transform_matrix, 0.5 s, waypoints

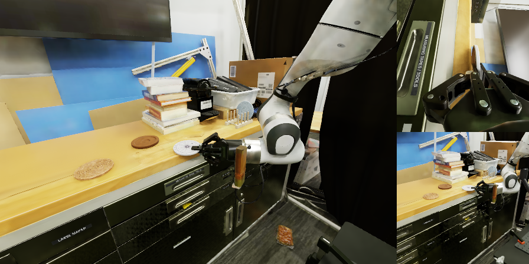R 589 80 350, 67 75 -1, -1 2 100, 9. Camera 158 338 626, 78 -50 -38, -55 -83 -4
matrix: -0.746 -0.009 0.666 0.589 0.666 0.023 0.746 0.080 -0.022 1.000 -0.011 0.350; gripper: 0.009

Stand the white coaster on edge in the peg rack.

matrix: -0.932 -0.029 0.360 0.644 0.306 0.468 0.829 0.028 -0.193 0.883 -0.427 0.452; gripper: 0.000
